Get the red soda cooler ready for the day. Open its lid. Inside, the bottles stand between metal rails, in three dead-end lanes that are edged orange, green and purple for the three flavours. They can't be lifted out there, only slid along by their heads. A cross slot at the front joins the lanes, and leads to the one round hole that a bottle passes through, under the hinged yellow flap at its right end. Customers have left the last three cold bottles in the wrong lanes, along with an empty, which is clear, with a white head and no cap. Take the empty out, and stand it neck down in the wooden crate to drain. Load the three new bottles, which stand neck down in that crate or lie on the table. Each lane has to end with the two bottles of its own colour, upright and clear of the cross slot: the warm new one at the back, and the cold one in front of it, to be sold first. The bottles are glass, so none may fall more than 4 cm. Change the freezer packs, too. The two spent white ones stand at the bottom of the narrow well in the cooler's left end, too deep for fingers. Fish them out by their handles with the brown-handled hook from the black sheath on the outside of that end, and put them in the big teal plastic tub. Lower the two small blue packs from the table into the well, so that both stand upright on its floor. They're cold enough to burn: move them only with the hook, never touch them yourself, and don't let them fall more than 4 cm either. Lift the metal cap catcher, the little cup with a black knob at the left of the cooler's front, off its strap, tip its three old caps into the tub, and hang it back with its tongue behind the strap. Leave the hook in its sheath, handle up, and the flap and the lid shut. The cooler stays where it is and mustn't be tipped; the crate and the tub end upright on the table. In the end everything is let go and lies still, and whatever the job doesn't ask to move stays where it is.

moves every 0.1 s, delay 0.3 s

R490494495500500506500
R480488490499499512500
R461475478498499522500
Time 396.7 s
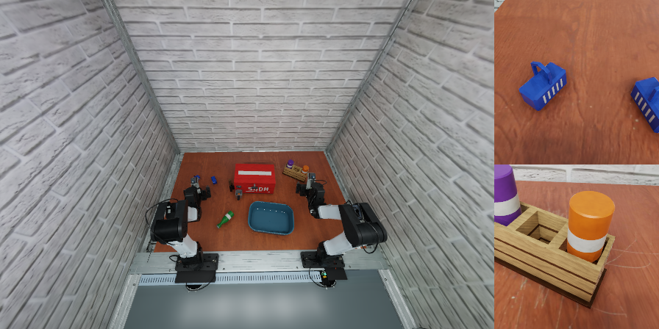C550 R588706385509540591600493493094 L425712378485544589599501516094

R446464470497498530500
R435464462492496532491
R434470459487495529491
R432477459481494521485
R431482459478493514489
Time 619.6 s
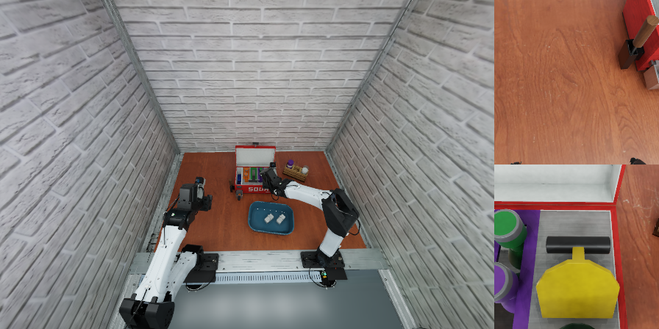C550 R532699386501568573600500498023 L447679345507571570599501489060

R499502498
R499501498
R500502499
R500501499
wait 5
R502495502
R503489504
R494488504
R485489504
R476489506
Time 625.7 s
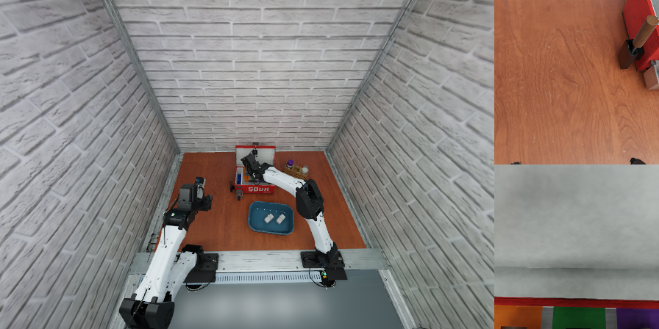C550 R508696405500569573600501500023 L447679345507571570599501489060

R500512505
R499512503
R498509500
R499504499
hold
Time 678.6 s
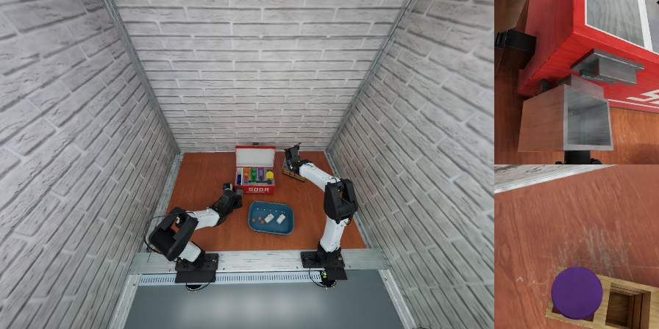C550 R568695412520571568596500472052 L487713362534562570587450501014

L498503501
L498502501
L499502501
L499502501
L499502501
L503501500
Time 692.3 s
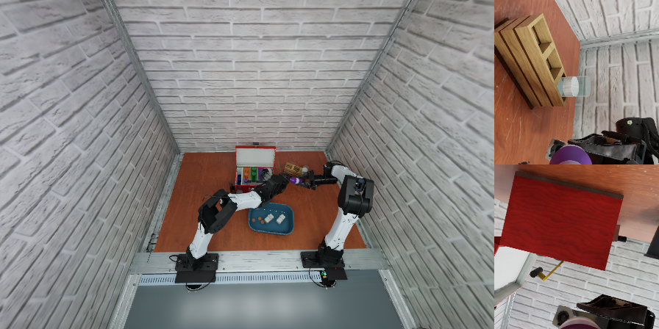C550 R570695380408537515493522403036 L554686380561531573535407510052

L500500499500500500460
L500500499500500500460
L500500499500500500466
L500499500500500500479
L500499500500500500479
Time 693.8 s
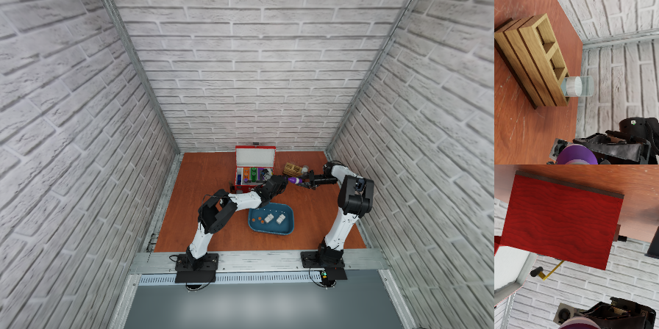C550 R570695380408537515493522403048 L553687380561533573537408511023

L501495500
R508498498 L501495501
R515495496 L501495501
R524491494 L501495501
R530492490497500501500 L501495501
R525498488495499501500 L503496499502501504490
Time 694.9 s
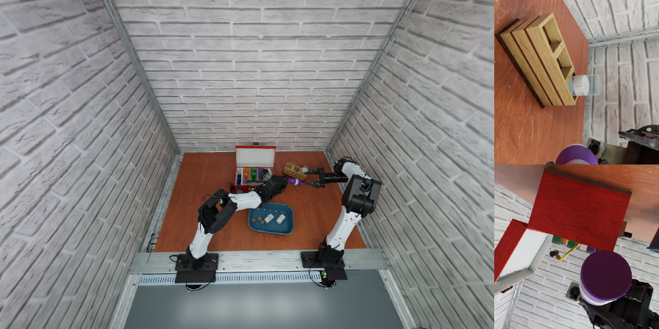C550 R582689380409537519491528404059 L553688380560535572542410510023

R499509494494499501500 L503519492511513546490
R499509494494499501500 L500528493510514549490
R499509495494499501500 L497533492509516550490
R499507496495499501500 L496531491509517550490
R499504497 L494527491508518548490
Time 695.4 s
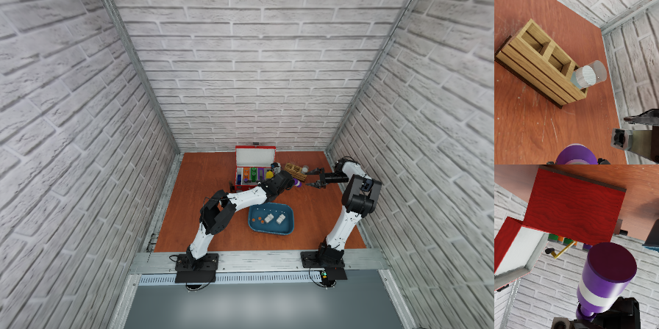C550 R582689379409537518492527404059 L558683378554546570572432489023

R499501498 L494524492508518545490
L492525493506515539490
L490527493505513534490
L490535494502508525490
L491540496501505518490
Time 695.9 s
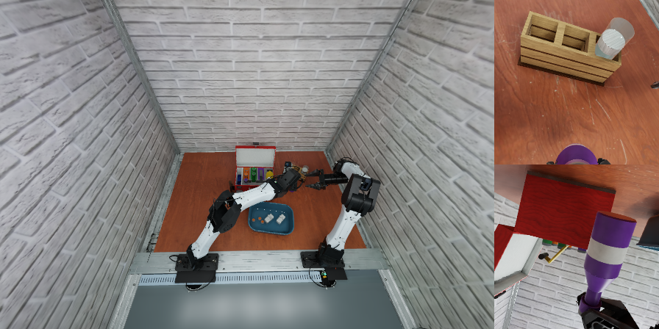C550 R581691378408537515493522403059 L560688377542562566591475465023

L493537498500502512490
L494534498500501509490
L496526499500500507490
L497519500501499505490
L497514500501499505490
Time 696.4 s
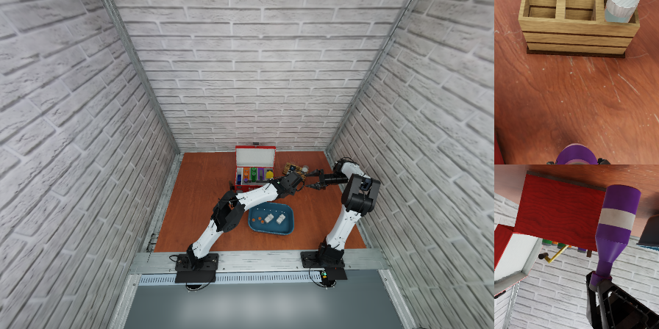C550 R581691378408537515493522403059 L559696375535569563589495456023

L496513500501499505490
L496514499500499505490
L496514499500499505490
L496514499500499505490
L497511498499499504490
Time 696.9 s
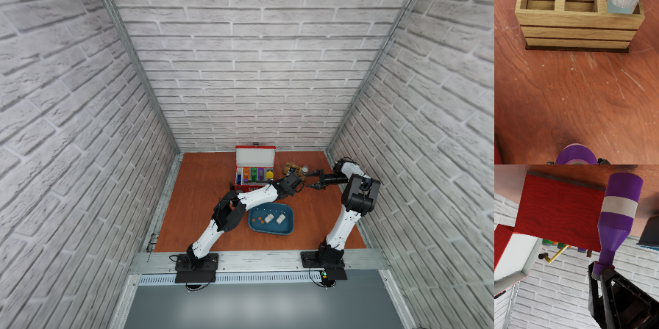C550 R581691378408537515493522403059 L559698375535569563589496455023

L497507498
L498502499
L498500499
L498500500
L498500500
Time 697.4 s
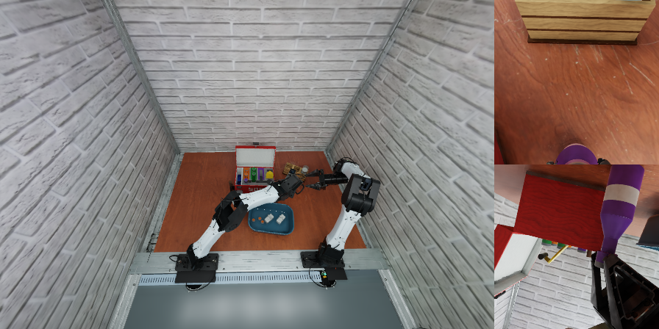C550 R581691378408537515493522403059 L558702375532570564590500456023

L498500500
L498500499
L498500499
L498500500
hold
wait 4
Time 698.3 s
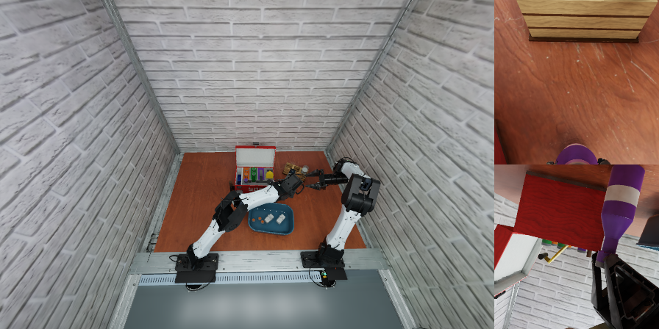C550 R581691378408537515493522403059 L558702375531571564590500456023

L500500500500500500535
L500500500500500500535
L501500500500500499528
L502498501
L503497501
L503497501
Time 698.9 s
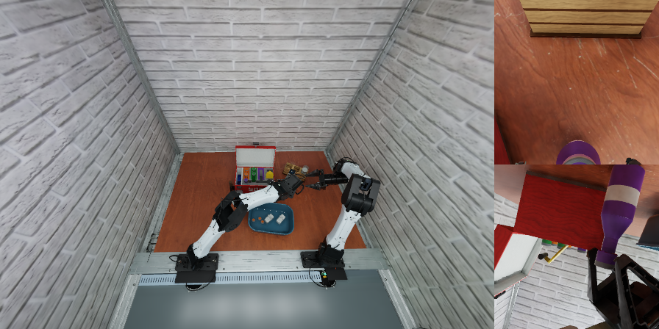C550 R581691378408537515493522403059 L557702374530572563590501456056

L503498501
R497500499504497496500 L499488495
R495500498508494492500 L495480489
R492499495516489484500 L487470482500501500500
R491497493524485477500 L482456476499503500500
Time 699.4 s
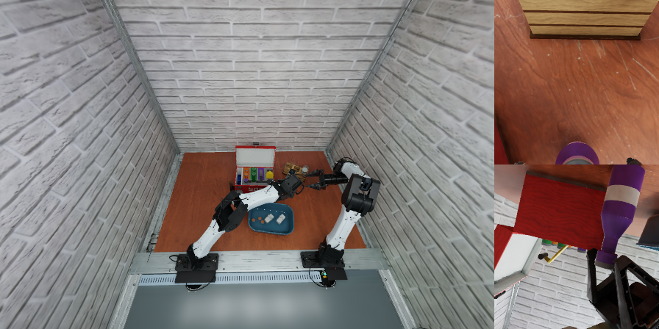C550 R581691378408537515493522403059 L558702375531571563590500456056

R491494493530482471500 L465449475497506500500
R493493494533480469500 L451451477495509500500
R494497496534480468500 L430467479491510502500
R496500497533480467500 L419479484490510504500
R497501498534480467500 L413491487489508504500
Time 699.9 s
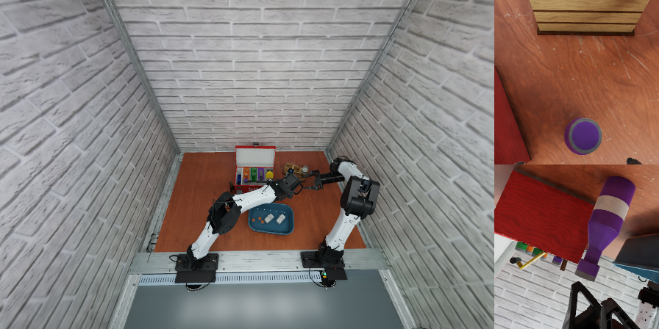C550 R575690374416553509517542411059 L550691368533572561588499453056

R498499501535480467500 L415496485489508504500
R498497502536480467494 L418500484490506502500
R499496504536480467494 L419501484491504501500
R498494505537481467494 L419503485493501500500
R499493507537481468500 L419503486495499499500
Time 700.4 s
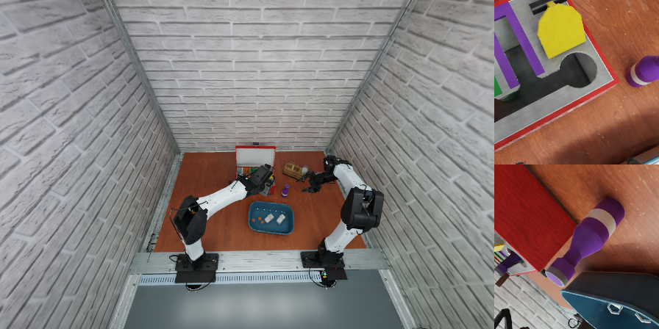C550 R570691368433574510552556436058 L518686366532579552588496452056

R499492509538482468495 L420505487496496498500
R499490512539482469500 L420506489498494498500
R498488513540483469500 L423507490499491499500
R497485515541483470500 L426508491501490500500
R497483517542485471500 L438507491501492500500
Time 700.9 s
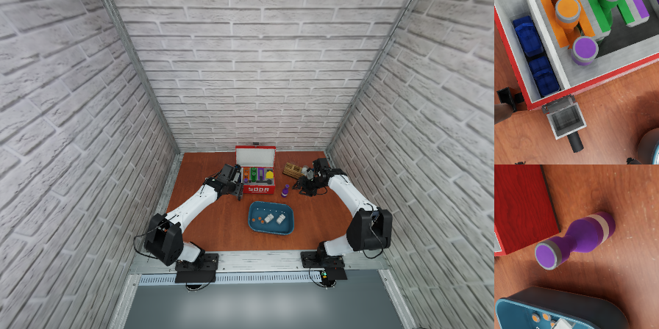C550 R565692362456587523584549476049 L482688364527582550593492463056

R497482519542487472500 L448506493502493500500
R499481523538491476500 L466502495503497500500
R500480526535494480500 L479501496503499500500
R502482532529498487500 L493498497503502499500
R501485533524501492500 L500497497502504499500
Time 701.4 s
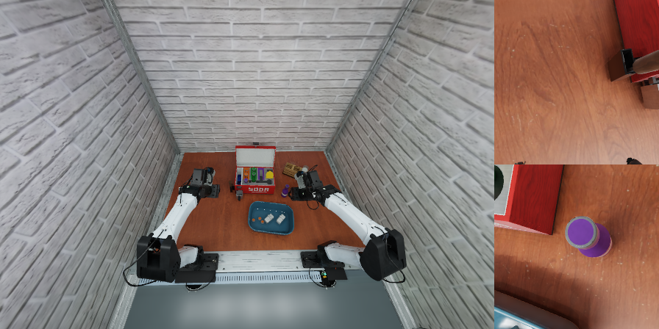C550 R560695357474585546596521517048 L452692362515583554598492484056

R501482530519502497500 L504497497502504499500
R500481526515502499500 L504497496502504499500
R500481520512502500500 L503497497502504499500
R500483517510503500500 L504497496502504499500
R501484516510503501500 L503498497501503499500
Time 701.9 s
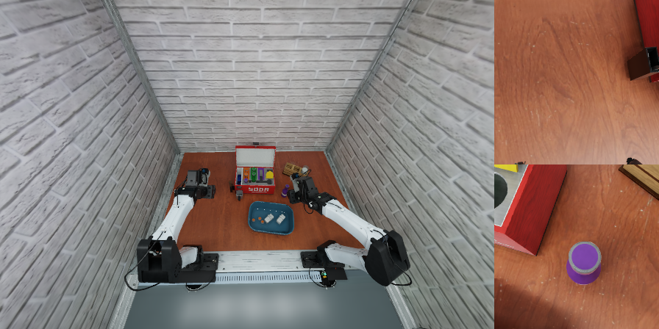C550 R559696362482577561597503526048 L447692362513582556599493487056

R500484515510503501500 L502499498
R500485514509502501500
R500488510506502501500
R499491506504501501500
R499494503
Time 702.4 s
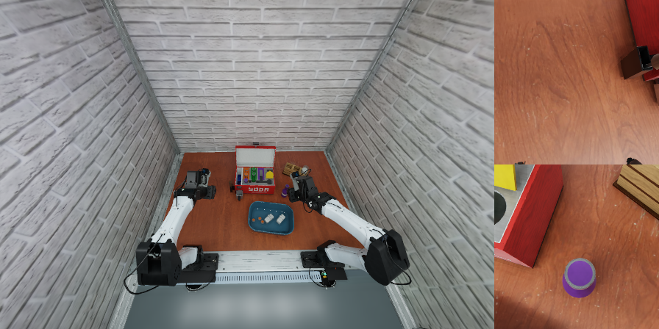C550 R559694364483574565597501525048 L448691361516581557598492483056

R499495502
R499497501
R499497500
R499497500
R499497500
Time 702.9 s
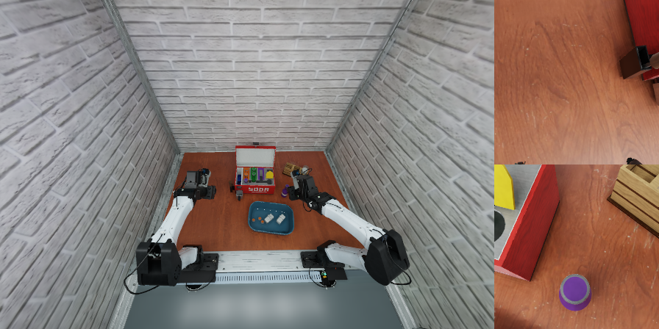C550 R559693366483571568597500524048 L448691361516581556598492483056

R499497500
R499498500
hold
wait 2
R498506506
R497512513
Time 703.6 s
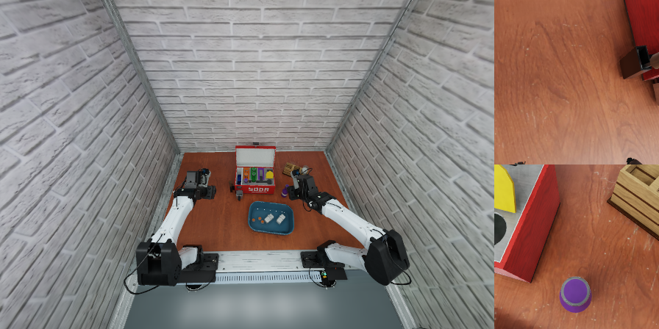C550 R559692366483571569597500524048 L448691361516581556598492483056

R495520520
R494525525
R495522524
R497517522
R499509516
R499505511
R500503506
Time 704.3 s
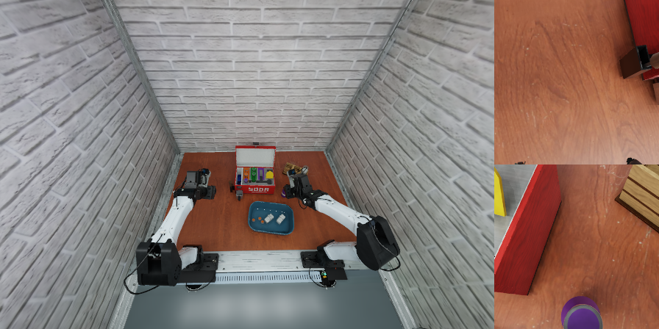C550 R557699372483573567597500524048 L448691361516581556598492483056

R501504504
R501505503
R501506502
R501506502
R501504501
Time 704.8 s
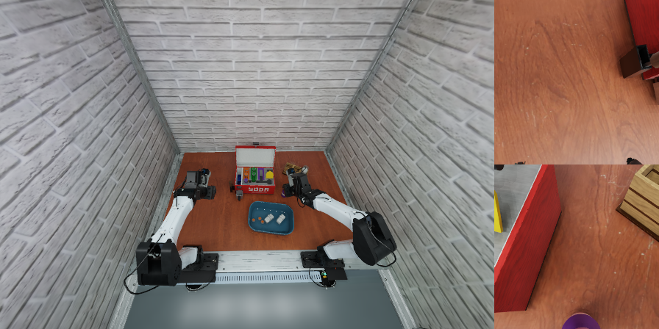C550 R556700375482571569597501524048 L448691361516581556598492483056

R501502500
hold
hold
hold
hold
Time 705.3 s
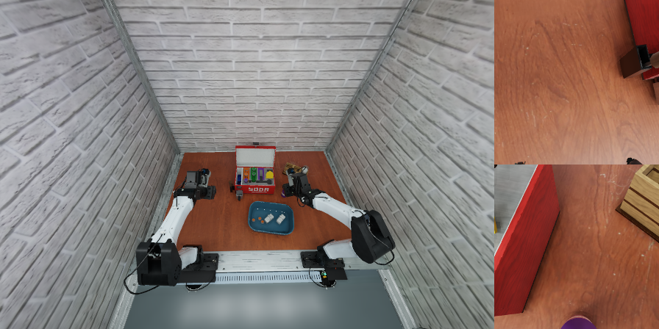C550 R556701376482571568597500525048 L448691361516581556598492483056

R500501499500500500460
R500501499500500500460
R501501499500500500470
R501502499499500500478
R501502499500500500478
R501502499500500500478
R500501499
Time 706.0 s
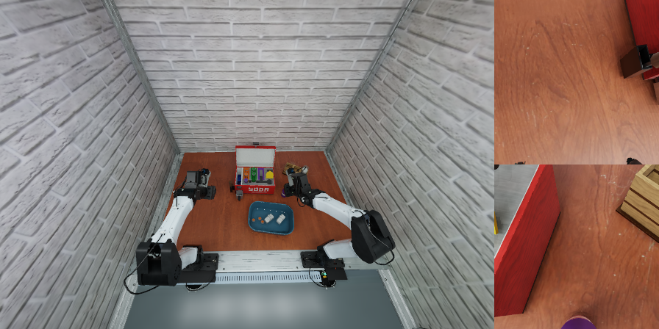C550 R556701376482571568597501525023 L448691361516581556598492483056

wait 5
R500501498
R501501498
R501501499
R501501499
hold
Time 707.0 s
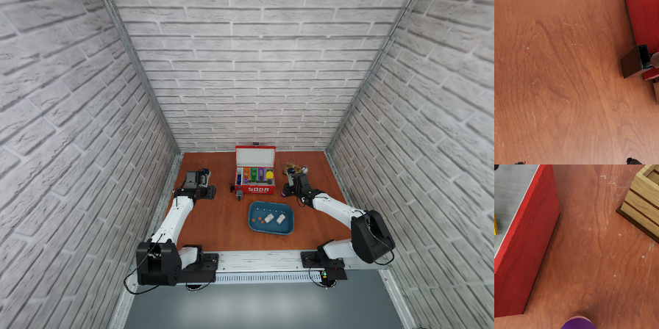C550 R556701376482570569597501525023 L448691361516581556598492483056

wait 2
R500490498
R500479498
R497461501501500497490
R494443506504501496490
R487420515511502495490
R483408517514502495490
R483416516513505499490
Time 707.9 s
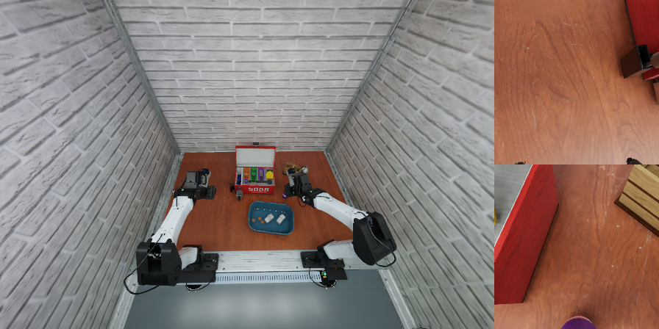C550 R557699374484573566597499525023 L448691361516581556598492483056

R485428514510508503490
R486453511503511512490
R483471510498513519490
R482486509493515527490
R479492509491516532490
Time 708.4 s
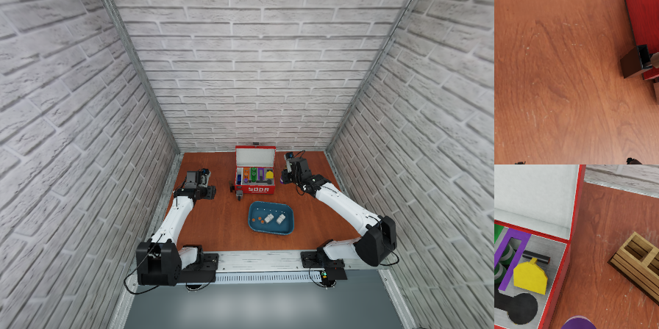C550 R549670380485563576597496523023 L448691361516581556598492483056

R479496508492514531490
R481499508494512529490
R486502507497509521490
R490505508500506515490
R492503508502504510490
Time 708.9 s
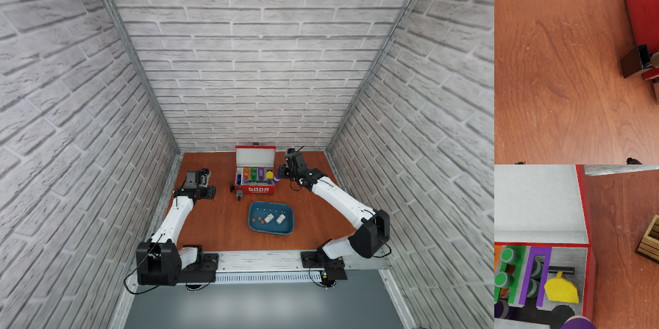C550 R543670382480568571597522506023 L448691361516581556598492483056

R493497508503503507490
R493489510505502506490
R494487510505501505490
R495488510505501505490
R495489509504501504490
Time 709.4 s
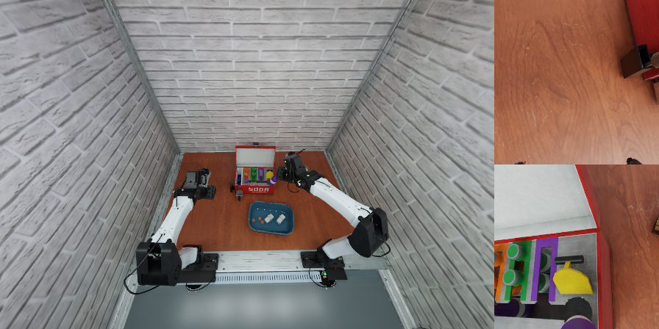C550 R542674381477569568594533498023 L448691361516581556598492483056

R495490508504501504490
R497492506503501503490
R498493504
R499494502
R499495501
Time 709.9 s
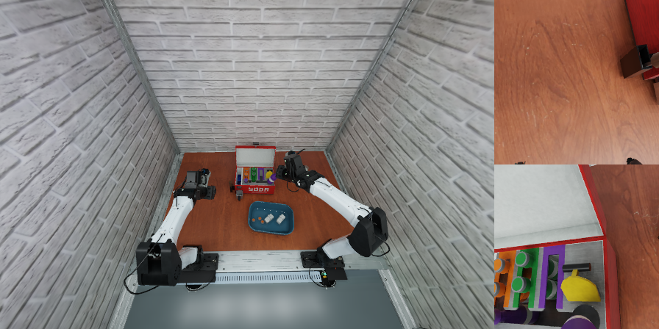C550 R540673382475567570593536499023 L448691361516581556598492483056

R500496501
R500496501
R500497500
hold
hold
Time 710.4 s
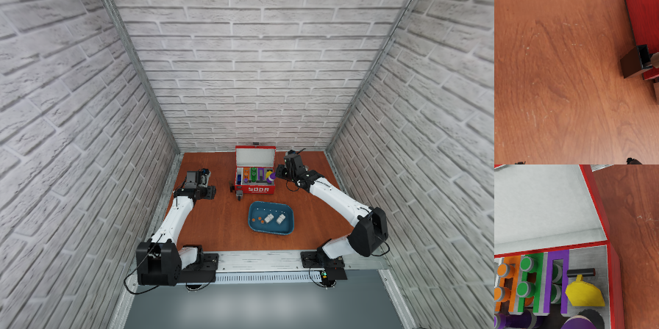C550 R540672383474565571593538499023 L448691361516581556598492483056

hold
R500506499
R498512498501500499490
R498516499
R500521498
R501521498
R501519498
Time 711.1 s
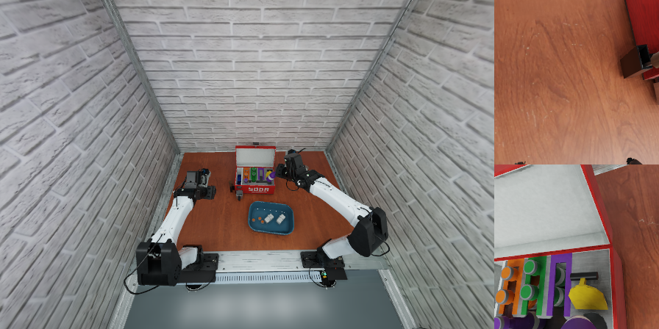C550 R540671384474564572592539499023 L448691361516581556598492483056

R500515498
R501512498
R505510498499501495490
R509511498499501492490
R505513498498501489490
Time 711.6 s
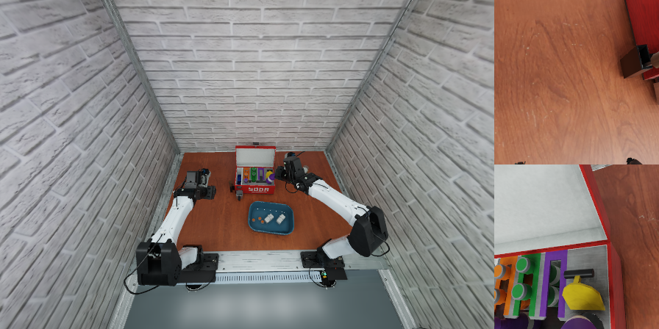C550 R540676384474563573592539499023 L448691361516581556598492483056

R499515498498500486490
R494516497497500484490
R491514498498500484490
R498512498498501487490
R502512498498501491490
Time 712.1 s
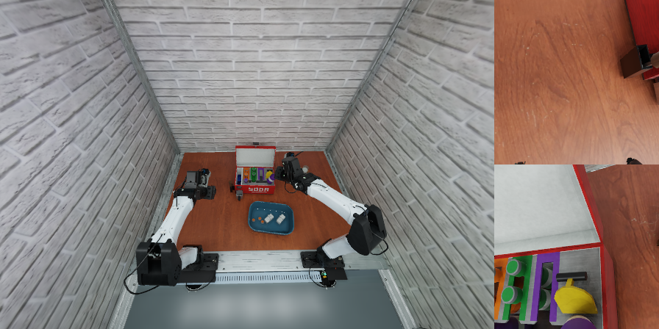C550 R539677384478565573594533499023 L448691361516581556598492483056

R504513498498501494490
R504513498498501494490
R504513498498501494490
R504513498498501494490
R504513499497501495490
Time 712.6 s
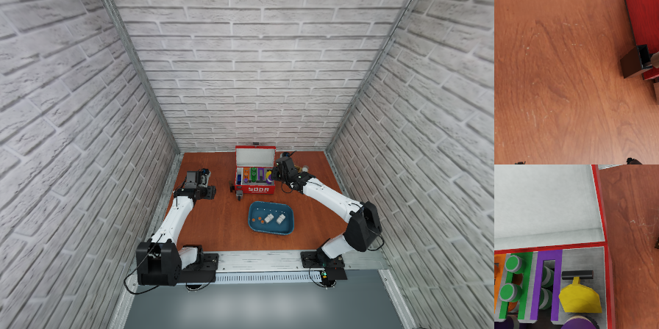C550 R537677384483565574597526499023 L448691361516581556598492483056

R505513499497500495490
R505513499497500496490
R505513499497500496490
R504513498497501496490
R503512498497501497490
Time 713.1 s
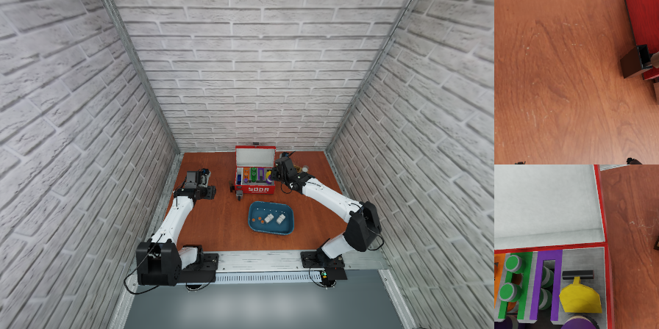C550 R537677384484565574597525500023 L448691361516581556598492483056

R503512498497501497490
R503507499496500498490
R502502499496500498490
R502496500496500498490
R501491499497500499490
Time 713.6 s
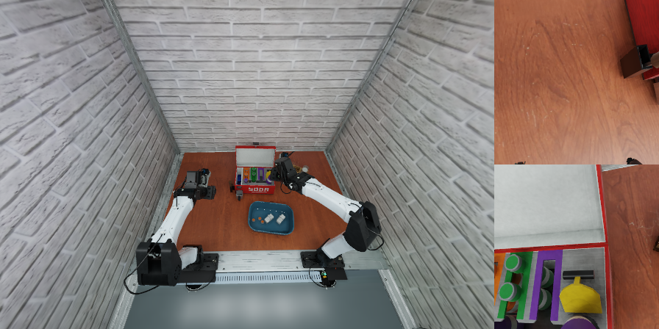C550 R536677384484565574597523500023 L448691361516581556598492483056

R506488498498501505490
R511485496500501512490
R511483495501500516490
R510481493502500518490
R505479493503499515490
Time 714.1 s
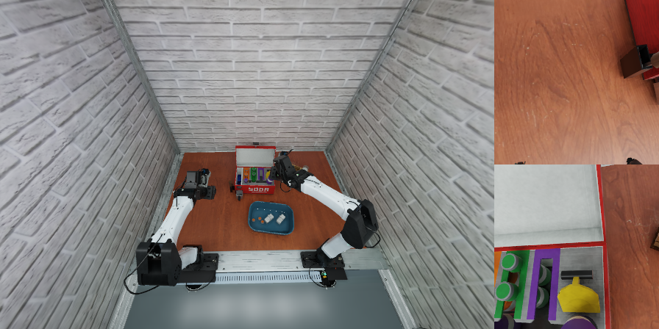C550 R537677384486568572598522499023 L448691361516581556598492483056

R501479493503499511490
R499480494503499508490
R498481494503499507490
R498481494503499507490
R498481494503499507490
